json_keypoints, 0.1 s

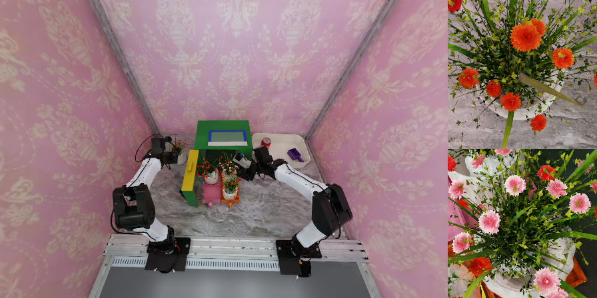R 340 -36 152, 27 65 -71, 92 -40 -2, 50. L 431 356 149, 64 0 -77, 1 -100 0, 49. Camera -100 40 889, 63 2 -78, 2 -100 0
{"right": {"points": [307.6, -114.3, 236.8, 307.8, -22.3, 152.2, 371.9, -50.2, 150.9]}, "left": {"points": [354.7, 356.2, 241.9, 431.2, 321.5, 149.4, 430.8, 391.0, 149.2]}}

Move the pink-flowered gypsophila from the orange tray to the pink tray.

{"right": {"points": [316.6, -89.5, 226.3, 318.7, 2.6, 141.7, 383.0, -26.4, 141.1]}, "left": {"points": [354.8, 356.3, 241.9, 431.2, 321.5, 149.4, 430.9, 391.1, 149.1]}}
